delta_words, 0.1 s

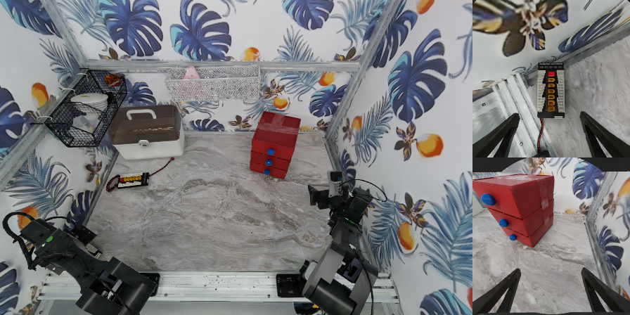R 334 721 437, -15 38 91, 99 0 17, 92. L -558 770 217, -45 87 22, 47 2 88, 92. Camera 872, 0 78 63, 100 0 0

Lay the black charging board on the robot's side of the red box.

R right 0 open 1 L right 3 up 2 near 5 tipaway 1 tipright 1 open 1
